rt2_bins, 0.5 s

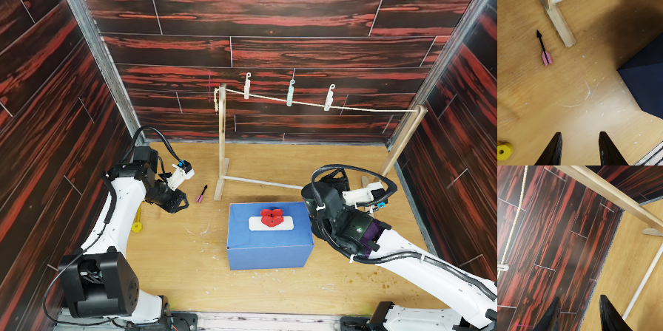R 315 -183 331, 89 -42 -17, -33 -35 -88, 40. L 312 275 186, 26 -33 -91, -55 -82 14, 37. Camera -101 53 893, 63 2 -78, 3 -100 0

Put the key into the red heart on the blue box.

0 128 128 128 128 128 128 142 139 174 106 142 146 174 150
